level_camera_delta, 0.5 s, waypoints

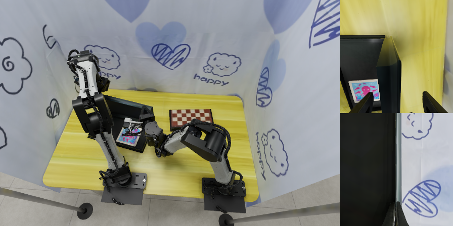R -112 716 500, -30 -2 95, 1 -100 -2, 2. L -328 708 574, -3 99 13, 26 -12 96, 63. Camera 889, 2 83 55, 100 -2 0

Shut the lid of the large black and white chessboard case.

R502502499501500497498 L495520492491498505484
